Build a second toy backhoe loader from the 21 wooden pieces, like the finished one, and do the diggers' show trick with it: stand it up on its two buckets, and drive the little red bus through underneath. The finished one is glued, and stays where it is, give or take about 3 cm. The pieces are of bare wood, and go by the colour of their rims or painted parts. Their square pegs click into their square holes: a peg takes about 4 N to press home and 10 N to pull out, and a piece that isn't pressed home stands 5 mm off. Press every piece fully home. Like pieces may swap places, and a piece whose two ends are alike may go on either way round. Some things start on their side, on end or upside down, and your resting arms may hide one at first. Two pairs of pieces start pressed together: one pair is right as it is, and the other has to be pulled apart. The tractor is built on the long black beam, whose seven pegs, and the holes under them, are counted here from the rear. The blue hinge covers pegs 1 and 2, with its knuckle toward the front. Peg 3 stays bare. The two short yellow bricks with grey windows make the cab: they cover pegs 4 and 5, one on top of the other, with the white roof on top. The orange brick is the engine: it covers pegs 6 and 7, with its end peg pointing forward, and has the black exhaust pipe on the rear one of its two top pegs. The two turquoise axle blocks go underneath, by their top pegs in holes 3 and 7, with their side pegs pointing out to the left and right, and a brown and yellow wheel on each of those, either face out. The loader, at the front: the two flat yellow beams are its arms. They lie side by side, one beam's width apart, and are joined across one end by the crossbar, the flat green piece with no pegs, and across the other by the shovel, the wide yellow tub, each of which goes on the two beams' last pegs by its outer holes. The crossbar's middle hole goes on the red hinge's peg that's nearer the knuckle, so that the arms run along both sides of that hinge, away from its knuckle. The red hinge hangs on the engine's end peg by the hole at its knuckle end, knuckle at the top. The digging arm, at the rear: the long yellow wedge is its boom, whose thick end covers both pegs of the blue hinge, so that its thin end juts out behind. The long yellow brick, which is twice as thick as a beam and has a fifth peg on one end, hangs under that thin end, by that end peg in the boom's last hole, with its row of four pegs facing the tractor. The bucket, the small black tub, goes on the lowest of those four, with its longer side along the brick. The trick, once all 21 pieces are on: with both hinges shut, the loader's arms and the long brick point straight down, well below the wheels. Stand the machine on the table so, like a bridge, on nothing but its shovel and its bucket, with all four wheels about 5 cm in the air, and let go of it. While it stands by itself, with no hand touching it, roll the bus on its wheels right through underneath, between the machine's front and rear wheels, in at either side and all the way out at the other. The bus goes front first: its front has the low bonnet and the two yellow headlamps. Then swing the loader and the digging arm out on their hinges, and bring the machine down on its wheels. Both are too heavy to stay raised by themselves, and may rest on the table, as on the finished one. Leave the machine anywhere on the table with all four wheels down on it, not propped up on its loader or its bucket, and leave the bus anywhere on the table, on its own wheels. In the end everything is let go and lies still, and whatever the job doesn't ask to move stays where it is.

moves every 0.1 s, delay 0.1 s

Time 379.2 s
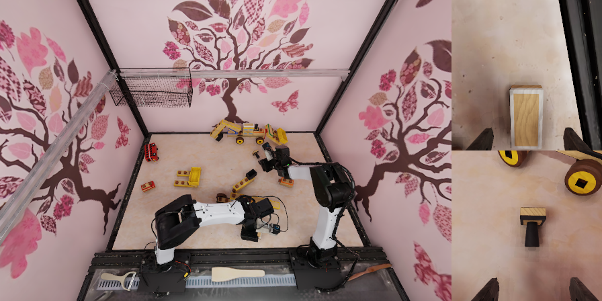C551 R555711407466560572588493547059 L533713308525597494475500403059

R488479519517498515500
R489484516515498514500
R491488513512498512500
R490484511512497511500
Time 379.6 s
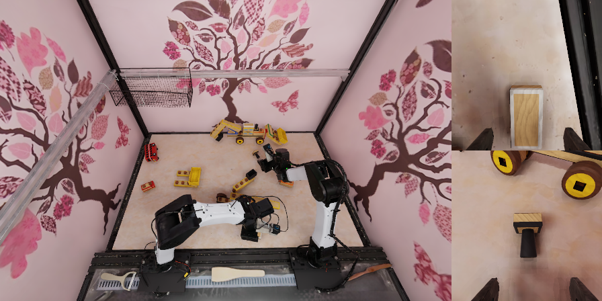C551 R555714410464554576589496545059 L533713308525597494475500403059

R489479512512496509500
R487478513512496508500
R486479513511496508500
R485479514511496508500
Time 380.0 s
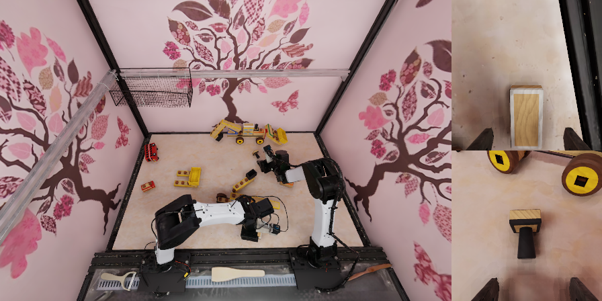C551 R555717411463553577590498544059 L533713308525597494475500403059

R483476516511496507500
R484471517512496507500
R485471514511496507500
R487471512511496507500
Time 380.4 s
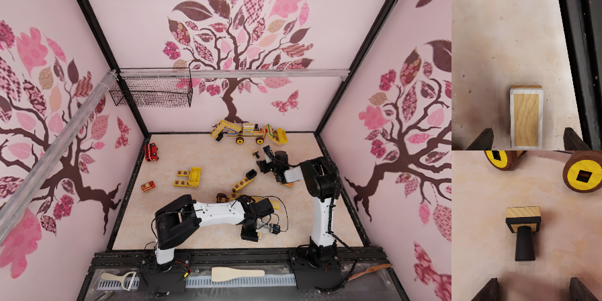C551 R555718412463552577590499544059 L533713308525597494475500403059

R486471511511496506500
R486471511511496506500
R486471511511496506500
R488472511511496506500
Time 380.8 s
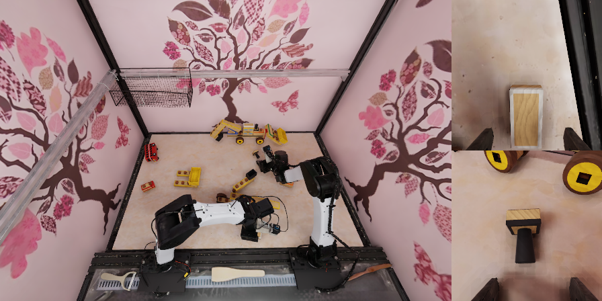C551 R554718412462551577590499544059 L533713308525597494475500403059

R490477509509497505500
R493483505507498503500
R496489503504499501500
R498494501
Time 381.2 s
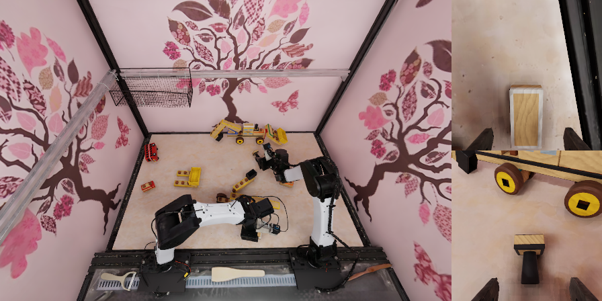C551 R552712415458543580588500547059 L533713308525597494475500403059

R499497500
R500498500
hold
hold
R501498501
R501498501
R501498501
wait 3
R498496507501500500500
R495493513503501501500
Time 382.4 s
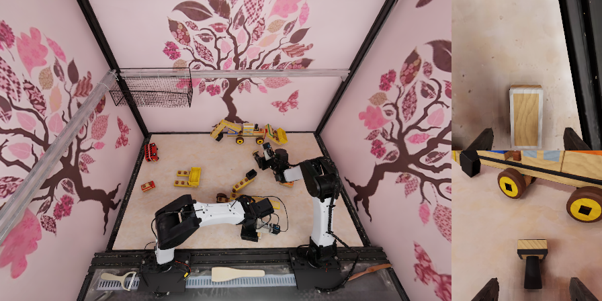C551 R551711415457542580588499547059 L533713308525597494475500403059

R493498517
R492509516
R493522514497501499500
R494530511495501499500
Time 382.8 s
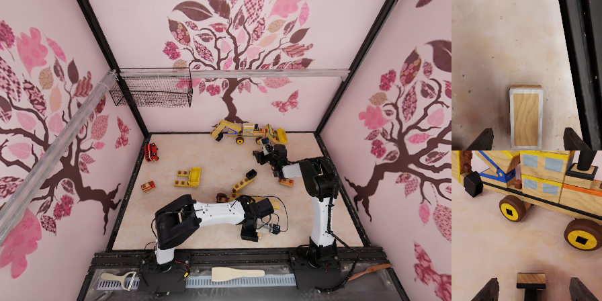C551 R548706422456536582588497548059 L533713308525597494475500403059

R497528507494501499500
R498526504495501499500
R499524503495501499500
R500526500494501499500
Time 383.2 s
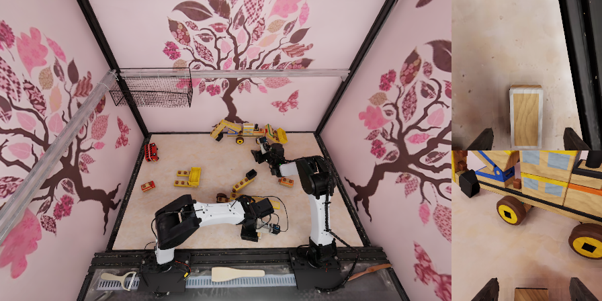C551 R546708425456536582588497548059 L533713308525597494475500403059

R501528496493501499500
R503530493493501499500
R503531492493501499500
R502530493493501499500
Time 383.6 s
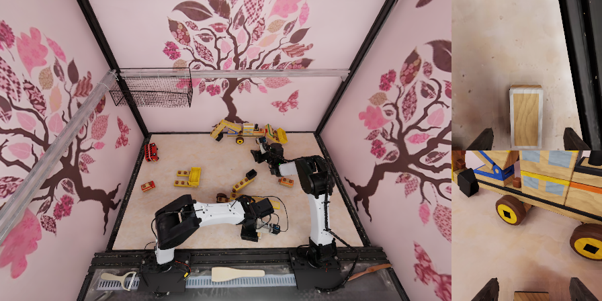C551 R546709425456537582588497548059 L533713308525597494475500403059

R502529493493501499500
R502528494493501499500
R502527494494501499500
R502527494494501499500
R502526495494501499500
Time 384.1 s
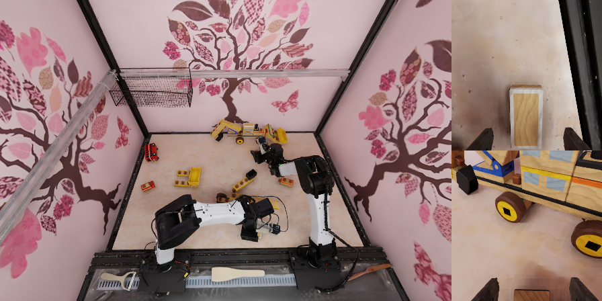C551 R546710425456538582588498548059 L533713308525597494475500403059

R502526495494501499500
R502522495495501499500
R501514497496501500460
R501505498498501500460
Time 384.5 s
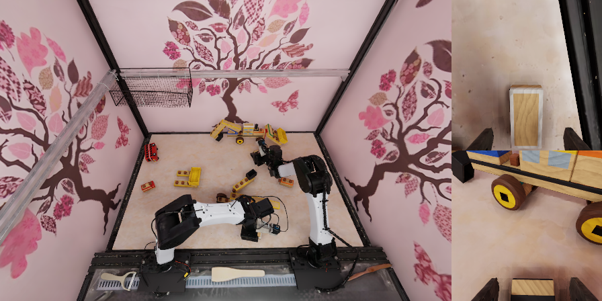C551 R546716424457542580588499548040 L533713308525597494475500403059

R500502498499500500477
R500502498499500500487
R500502499499500500487
R500501499499500500487
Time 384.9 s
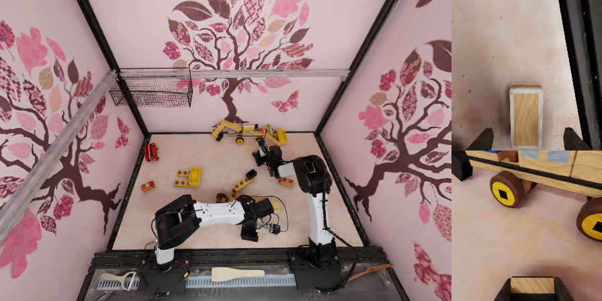C551 R546716424457542580588499547030 L533713308525597494475500403059

R500502499
R500502498
R500501499
R500501499
R500502499
R500502499
R500502499
R500501499
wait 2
R500502499
R501502499
R501501499
R500486501501500500490 L499500501
R499471503503500501490 L499500502
R499464503503500501490
R506454498498503505490
R512444494494506510490
R516441491491509514490
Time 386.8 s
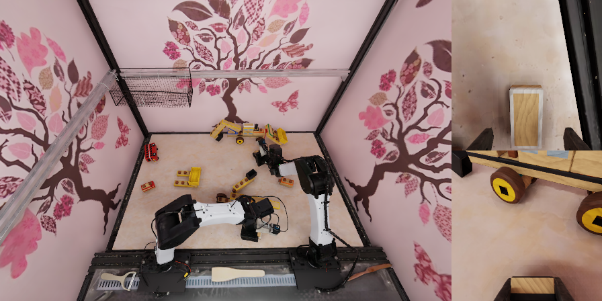C551 R547712421458548577589505545030 L533713308525597494475500403059

R517444489489510516490
R519460487486511517490
R519473484483512518490
R518480483483512518490
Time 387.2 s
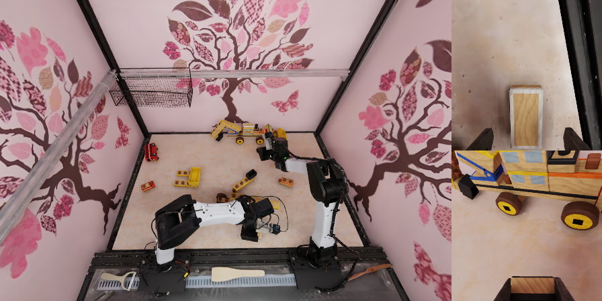C551 R552700417461554574592523532030 L533713308525597494475500403059

R516481483483512518490
R516479484485512518490
R515478485486513519490
R515478485486513519490
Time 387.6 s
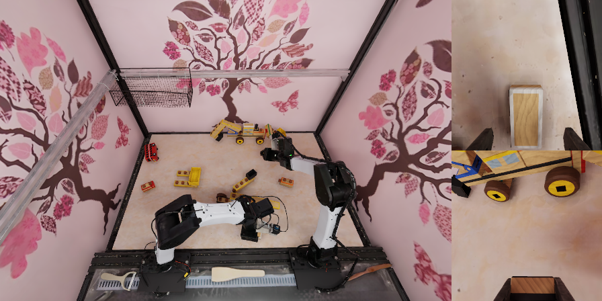C551 R556700411462564567590541512031 L533713308525597494475500403059

R514479485486513519490
R514481485486513518490
R514481486486514518490
R514482485486514517490
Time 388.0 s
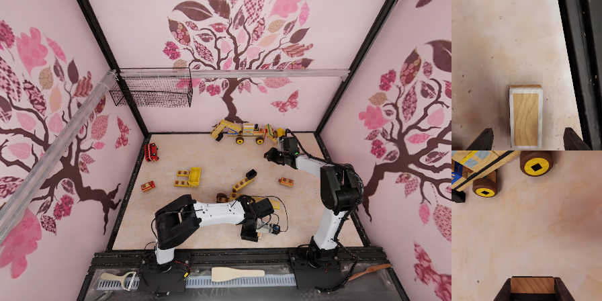C551 R560700406462570561585553492031 L533713308525597494475500403059

R513482486487515517490
R513482486487515517490
R513483486487515517490
R513485486487515517490
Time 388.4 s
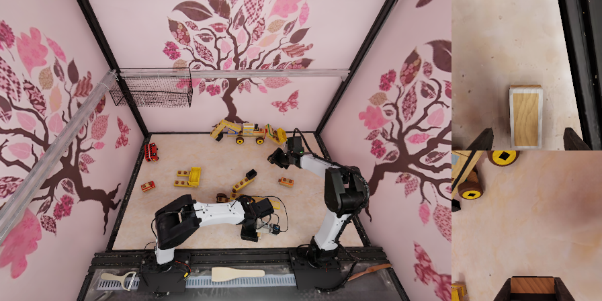C551 R565700400462575554574560468031 L533713308525597494475500403059

R513486486486515517490
R512487485486516517490
R512487485486516516490
R512486486487516516490
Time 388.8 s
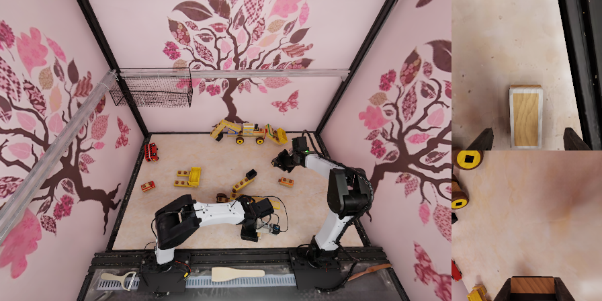C551 R570701394460580545555560442031 L533713308525597494475500403059

R512486486487516516490
R512487486487516516490
R511488485486517515490
R511488484486517515490
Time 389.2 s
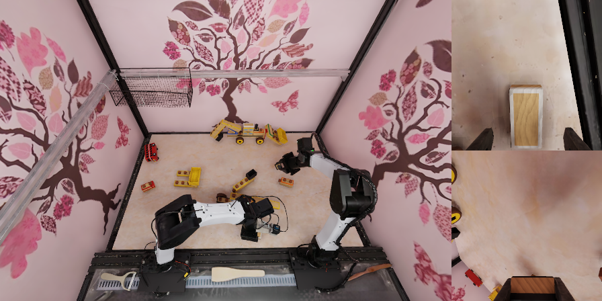C551 R574701390458582539539555426031 L533713308525597494475500403059

R511488484486517515490
R511488484486517515490
R511489484485517515490
R510490483485517515490
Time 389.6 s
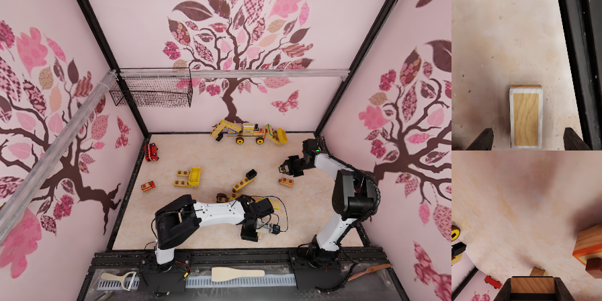C551 R578702384455584531515541410031 L533713308525597494475500403059

R510490483485517515490
R510490484485518515490
R510490484485518514490
R509491483485518514490
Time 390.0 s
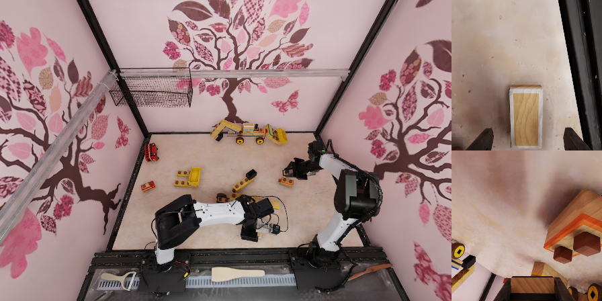C551 R582703379452584526496527404031 L533713308525597494475500403059

R509492482484518514490
R509495482484518514490
R508496484485517514490
R505497487489513511490
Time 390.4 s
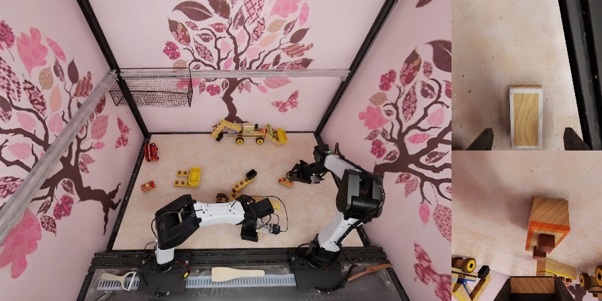C551 R587703374447582521474508404031 L533713308525597494475500403059

R501500492494507509490
R499502496497504507490
R498504499500502505490
R499505501501501505490
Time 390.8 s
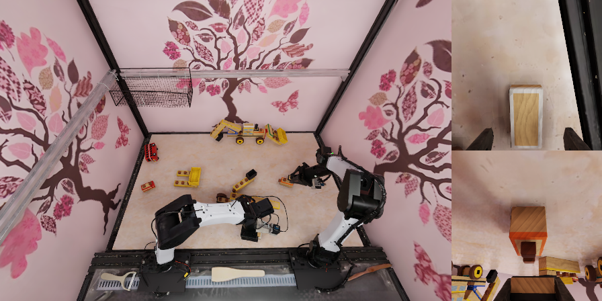C551 R587704371445582519468500405031 L533713308525597494475500403059

R500507502501501504490
R501504504502501504490
R502503503501501504490
R502501503501501504490
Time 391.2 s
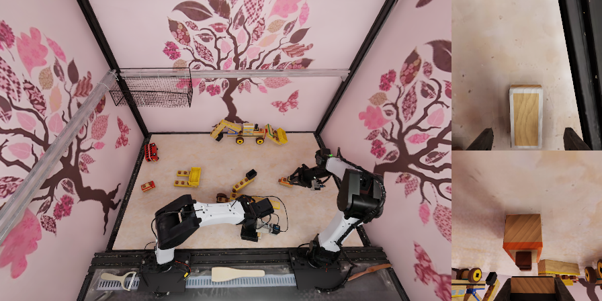C551 R587707371445581518468500405031 L533713308525597494475500403059

R502500503501501504490
R502499503502501504490
R502499503502501504490
R502499503502501504490
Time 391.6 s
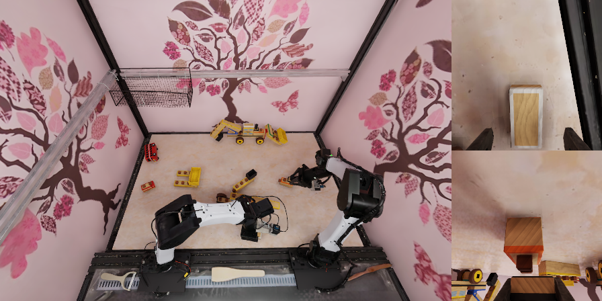C551 R587707371445581519467500406031 L533713308525597494475500403059

R502500502501501503490
hold
hold
hold
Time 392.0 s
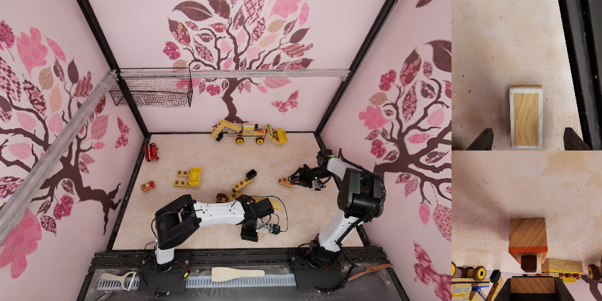C551 R588707372443580520466499406031 L533713308525597494475500403059

hold
hold
R502500500
R502501500500499500490
R502502501
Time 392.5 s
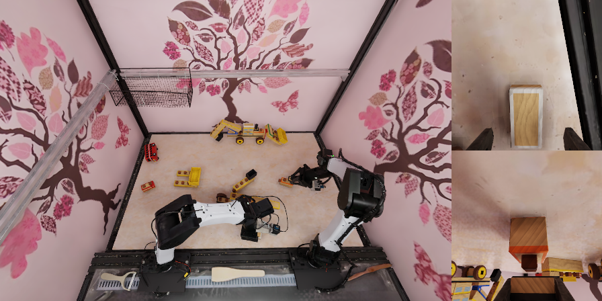C551 R588707372443579520465499406031 L533713308525597494475500403059

R501502501
hold
R501499502
R501499502
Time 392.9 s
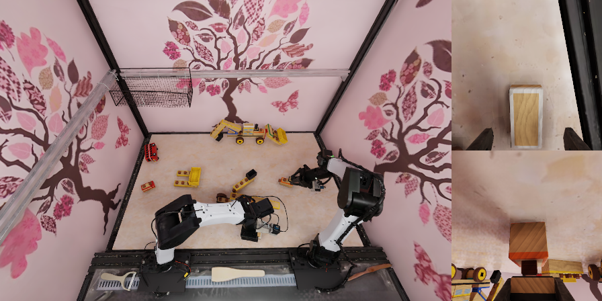C551 R588708372443579520465498406031 L533713308525597494475500403059

R501499502
R500499502
R500499502
hold
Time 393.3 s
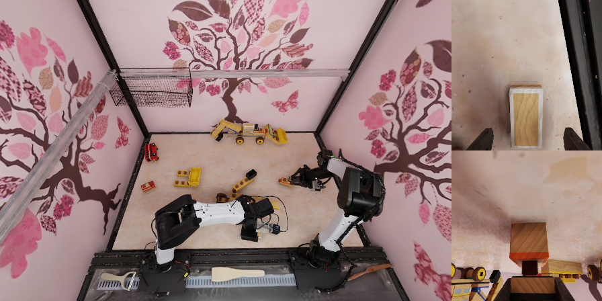C551 R588708372443579520466499406031 L533713308525597494475500403059

R500500501
hold
R500501501
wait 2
R500501500
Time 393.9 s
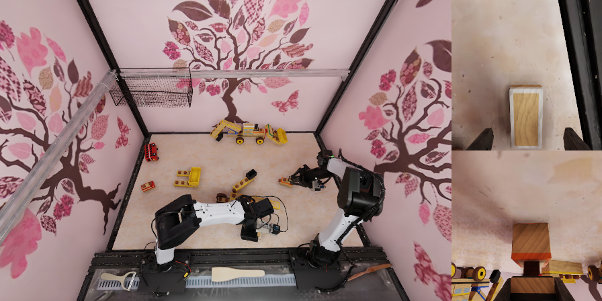C551 R588708372443579520466500406031 L533713308525597494475500403059

hold
R500502500
R500502500
R500502499
R500503499
R500503499
R500504499
R500505498
R501511497498500498490
R503518495497500497490
R504521492495500496490
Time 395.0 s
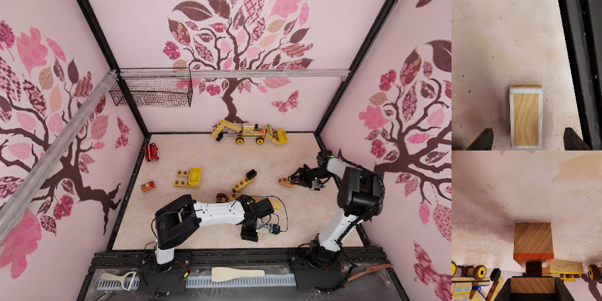C551 R588708373442578521466500406031 L533713308525597494475500403059

R506524489493500494490
R506524489493500494490
R506523489493500494490
R506523489493500494490
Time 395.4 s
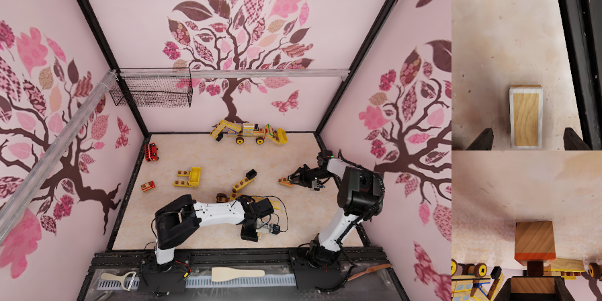C551 R588708373441577522466500406031 L533713308525597494475500403059

R506523489493500494490
R506523489493499493490
R506523489493499493490
R506523489493500493490
R507523489493500493490
R507523489493500493490
R507523489493500493490
R506523489493500493490
R506523489493500493490
R505516494496500495490
R503508499499500497490
R502506498499500497490
R502504497498499496490
R502504497498499496490
R503504497498500496490
R503504498499500496490
R503504498499500496490
R503504498499500496490
R503504497498500496490
R503504497498500496490
R503504498499500497490
R502503498499500497490
R502503498499500497490
R502503498499500497490
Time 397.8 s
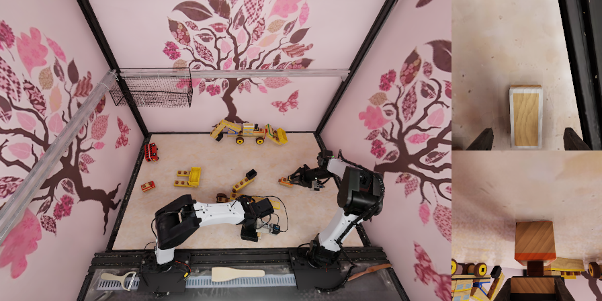C551 R588708373440577522466500406031 L533713308525597494475500403059

R502503498
R502503498
R502503498
R502503498
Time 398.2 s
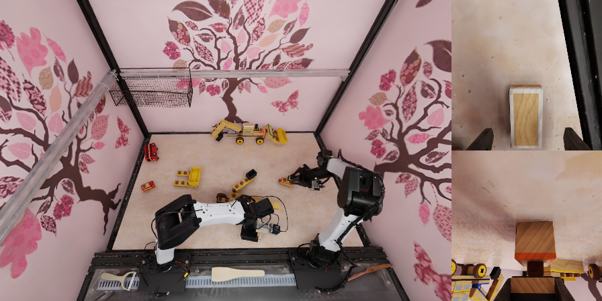C551 R588708373441578522467501406031 L533713308525597494475500403059

R502503498
R502503498
R502503498
R503490503502500499490
R503476508505500499490
R502482505503500499490
R499486503501500502490
R495489501501500505490
R494489502501500506490
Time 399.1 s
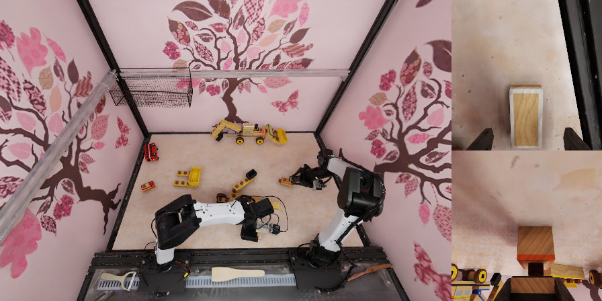C551 R590708372446581521466501406031 L533713308525597494475500403059

R491490501501499505490
R488491500501498505490
R487492499500497505490
R488492499500498505490
R491492499500499505490
R493492499500499506490
R493493499500499506490
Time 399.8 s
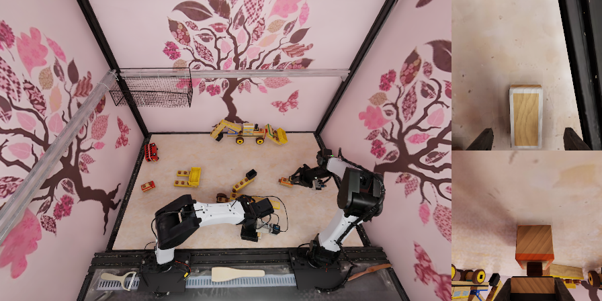C551 R589708372446582520467501406031 L533713308525597494475500403059

R494493499500500506490
R494493499500500506490
R494493499500500506490
R495493499500500506490
R494493499500500506490
R494494499500500505490
R494494499500500505490
R494494499500500505490
R495494499500500505490
R495494501501500504490
R495494501501500504490
R496494502502500504490
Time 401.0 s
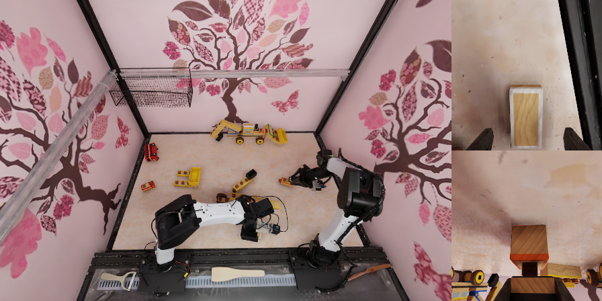C551 R589708371445581518467499406031 L533713308525597494475500403059

R497495504502500503490
R499496504502500502490
R500497504
R501498504
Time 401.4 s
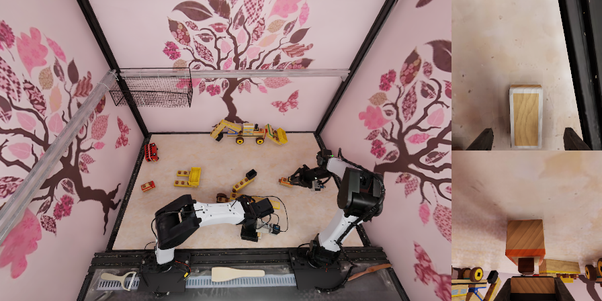C551 R588707371442580519467498406031 L533713308525597494475500403059

R501498503
R502498503
R502498503
R502499503
R501499503
R501499503
R501499503
R501499502
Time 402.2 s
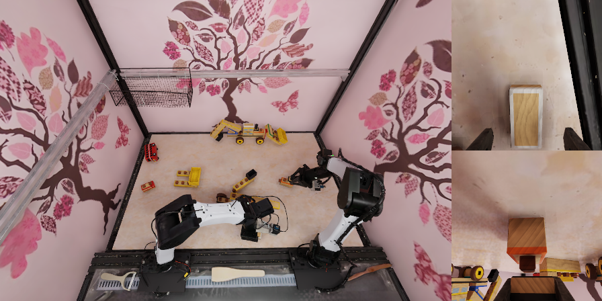C551 R588707372442579519467499406031 L533713308525597494475500403059

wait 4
R502500499
R502502499
R502503499
R501503499
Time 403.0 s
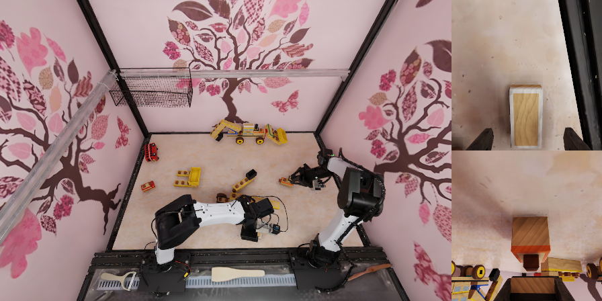C551 R588707372442579520467500406031 L533713308525597494475500403059

R500503499
R500503499
R500504498
R500504498
R500504498
R500504498
R500504498
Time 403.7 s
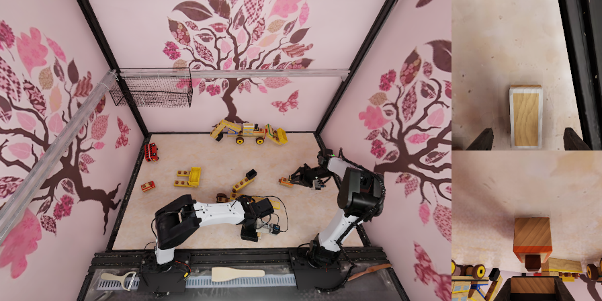C551 R588707372442579520467500406031 L533713308525597494475500403059

R500504498
R500503498
R499503498
R499503498
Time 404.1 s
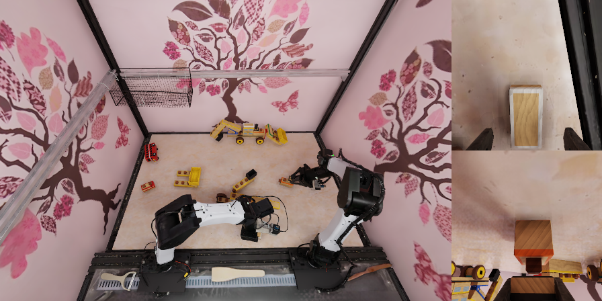C551 R589708372442579520467500406031 L533713308525597494475500403059

R499503498
R500502499
R500503498
R499503498
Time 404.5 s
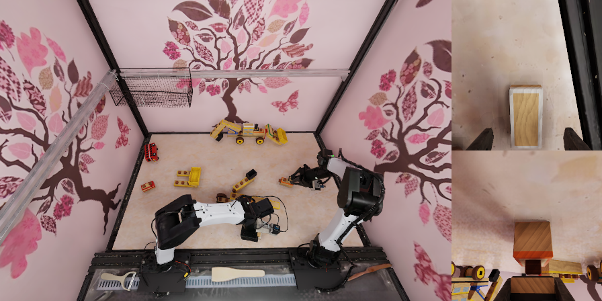C551 R589708372442579520467500406031 L533713308525597494475500403059

R499503498
R500503499
R500503499
R500503499
R499504499
R499505498
R501511497
R502517495497501500490
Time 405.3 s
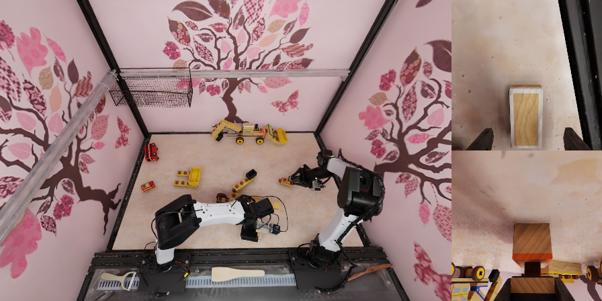C551 R588708372442579521467500406031 L533713308525597494475500403059

R503521493496501500490
R504524491495500498490
R503523490494499497490
R504523490494499495490
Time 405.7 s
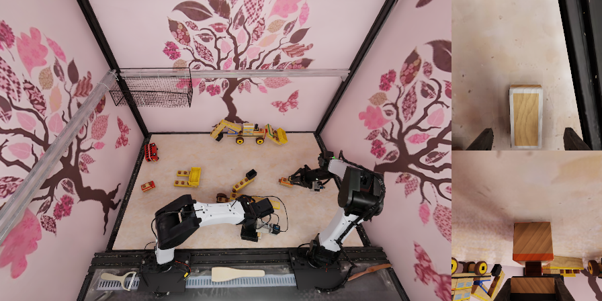C551 R588708372438575522466500406031 L533713308525597494475500403059

R504523490494499494490
R504523490494499494490
R504523490494499494490
R504523490494499494490
R505523490494499494490
R504523490493499494490
R504523490493499494490
R504523490493499494490
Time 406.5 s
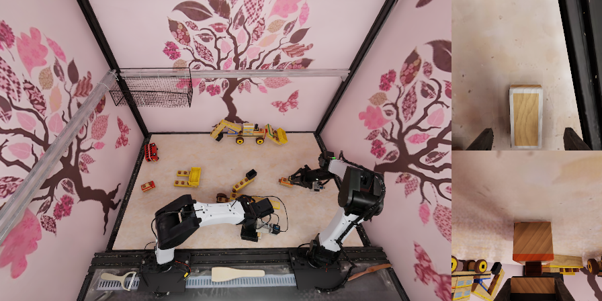C551 R588708372437575523466500406031 L533713308525597494475500403059

R504521492494499492490
R504519494494499490490
R504521492493499489490
R504523490491499488490
R504521492492499486490
R505519494492500485490
R505521492492500486490
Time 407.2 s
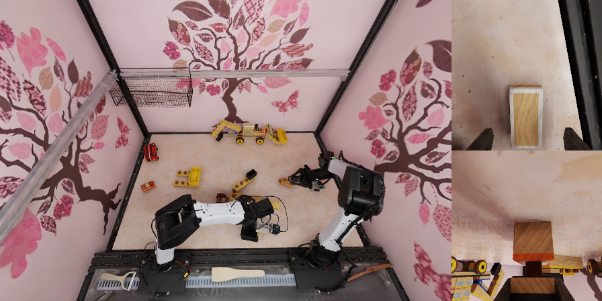C551 R588708373438576522466500406031 L533713308525597494475500403059

R505523489491500487490
R506523489491500489490
R506523489492500489490
R504516493495500493490
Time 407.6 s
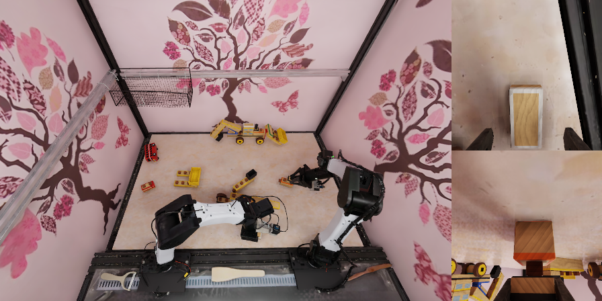C551 R588708373440577522467501406031 L533713308525597493475500403059

R503510497498500497490
R502507497498500497490
R502503497498500497490
R502504497498500496490
R502504497498500496490
R502504498498500496490
R502504498498500496490
R502504498498500496490
R503504498498500497490
R502503498498500497490
R502503498498500497490
R502503498498500497490
R502503498
R502503498
R502503498
R502503498
